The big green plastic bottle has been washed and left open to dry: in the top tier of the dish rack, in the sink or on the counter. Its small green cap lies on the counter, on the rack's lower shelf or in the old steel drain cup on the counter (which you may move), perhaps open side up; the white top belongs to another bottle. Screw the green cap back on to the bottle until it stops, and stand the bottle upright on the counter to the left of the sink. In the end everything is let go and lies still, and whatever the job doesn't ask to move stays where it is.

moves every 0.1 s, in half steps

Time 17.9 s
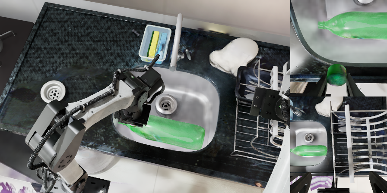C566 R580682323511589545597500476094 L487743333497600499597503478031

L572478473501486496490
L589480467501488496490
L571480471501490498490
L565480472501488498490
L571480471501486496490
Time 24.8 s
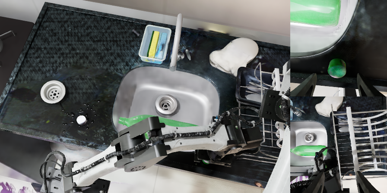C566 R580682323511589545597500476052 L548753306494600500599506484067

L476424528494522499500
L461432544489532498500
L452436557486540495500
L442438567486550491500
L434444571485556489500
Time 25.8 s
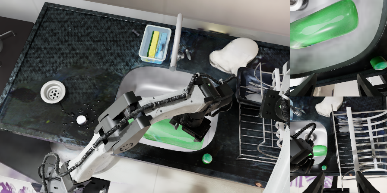C566 R579682323511589545597499477052 L529747325491599486581499441067

R480492474492482483500 L442472549493544481500
R468498470490476482500 L438472560497542478500
R461506466486474485500 L441476563499542478500
R453514466484472485500 L439480564500544475500
R468518468483480490500 L460480548501534479500
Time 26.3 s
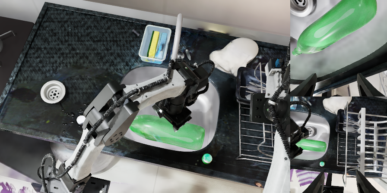C566 R572682322511589544599491494052 L515748335492598481567491426067

R461534474481482496500 L458484549501536479500
R452548480480482503500 L454486550503538477500
R434562483477478505500 L441492553501542477500
R433564485479482509500 L438494558501542477500
R500500500500500500500 L500500500500500500500
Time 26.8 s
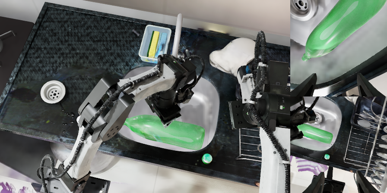C566 R561692321504594533599493510052 L510750339493598480552486416067

R500500500500500500500 L500500500500500500500
R507490503 L494498501499486504500
R492500500 L493496504499494502500
R494500499 L493494504
L493494506
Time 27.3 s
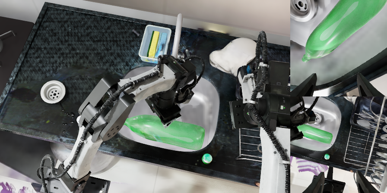C566 R562691321504594534599492508052 L510751339493598480554487417067

L493494506
L493492506
R495514497496496499500 L492496485500504498500
R492528494491496498500 L490500467499508494500
R489546488487494497500 L478504440496520491500
R488556484485494497500 L474500426496528482500
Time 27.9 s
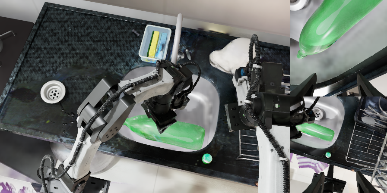C566 R560695320503596529599493511052 L506754335489596476554486417067

R487566480483494496500 L469490437498540472500
R485570479482492494500 L463488457498548464500
R491548486490494494500 L477490481499538469500
R488548484492496494500 L472496513499538469500
R488554482490496494500 L464502537499538469500
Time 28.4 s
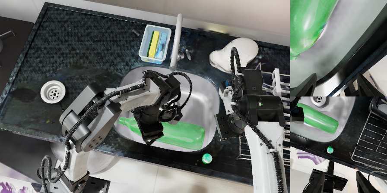C566 R556709316502599516598495520052 L497754326493596472532476408067

R485556479488496494500 L456502539498536472500
R484562477489496496500 L460506550500536473500
R482566477489496496500 L471512558500540473500
R485562479489498496500 L478516556500538475500
R487560478491498498500 L483526566498538476500
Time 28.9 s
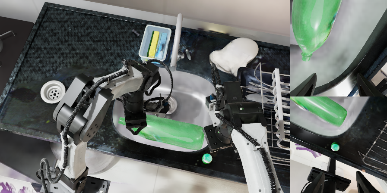C566 R551722310502600505596496527052 L487756336497595469514470406067

R491560478492498500500 L489534575496540476500
R493558477492498500500 L494530569499538478500
R493548481494498501500 L496532563499536478500
R493538487 L497526550497534480500
R493534487499500502500 L499526548498530482500
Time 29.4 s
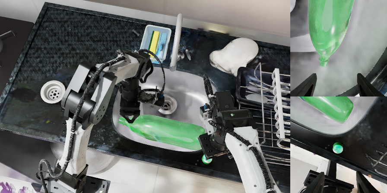C566 R550733307502600501595497530052 L485763349500594467495467406067

R493528489499500502500 L497522538498526484500
R496518491 L497514521497520488500
R496516493 L497510515497516488500
R498516492 L497512513498514490500
R498518490 L494514512496510493500
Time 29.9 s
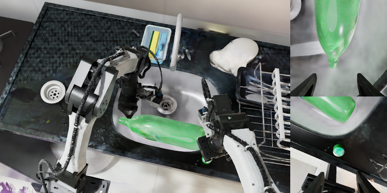C566 R550737307502600501595497531052 L484767354501594466485467407067

R498516490 L494514510496510493500
R498516490 L494514510498508492500
R496516491497500503500 L494512510498508492500
R498514490 L496510511498508492500
R498510490 L498508511500506492500
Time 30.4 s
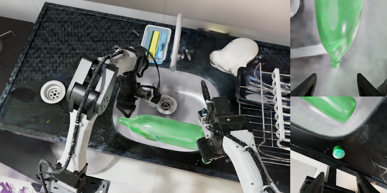C566 R550739307502600502595497531052 L483769355501594465481466408067

R497508488 L499504506501506494500
R497508488 L501502504501504494500
R497508488495502503500 L501502504501504494500
R498506490 L500502502499504494500
R496504493 L500502502499502494500
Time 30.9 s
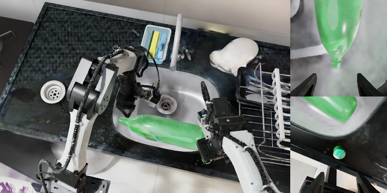C566 R549740306502600501595498531052 L483769355502594465480466408067

R497502495
R497500495
R499500496 L504502501
R501500496 L504502501
R501500496
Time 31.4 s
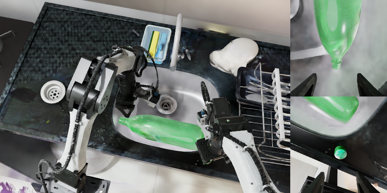C566 R549740306501600501595499531052 L483770355503593464479466409067

hold
hold
hold
R501500496
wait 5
R501504498 L500506498
R501510498 L501510496502502500500
R502512500 L501514494
R501512504 L500518490
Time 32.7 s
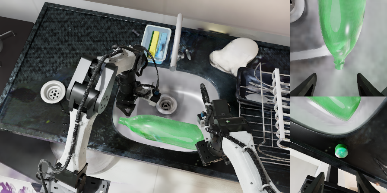C566 R549741304501600499595500531052 L484770357505594466478468408067

R500512508501500498500 L498522482
R501512512 L497524478
R501514514 L496526476497504503500
R502514518506502499500 L496526476
R501514520508502498500 L496524476
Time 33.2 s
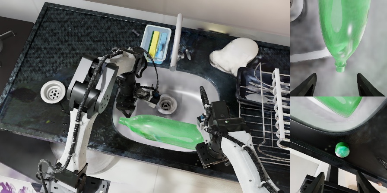C566 R549744303501600495595500530052 L483773356505594467478469408067

R501514522508502498500 L496526476
R502514524510502498500 L496526476
R502514524510500498500 L496524476
R502514524510500498500 L496524476497504503500
R502516524510500498500 L498524476497504503500
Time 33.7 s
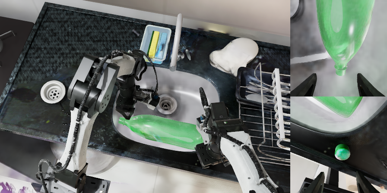C566 R549746303501600495595500530052 L483776356505594467478469407067

R501514522510500498500 L498524476497504503500
R501514522510500498500 L498526474497504503500
R502514524510500498500 L498526474497504503500
R502514524510500498500 L498524474497504503500
R502514524508500498500 L498524474497504503500
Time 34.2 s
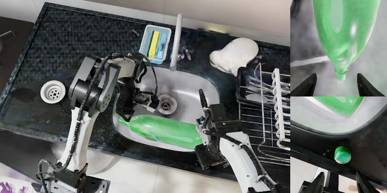C566 R549748303501600495596500530052 L483779355505594467478469407067

R502514524510500498500 L496524474497504503500
R502514524510500498500 L496524474497504503500
R501516522510500498500 L496524474497504503500
R501514522510500498500 L496526474497504503500
R502514524510500498500 L496524474497504503500
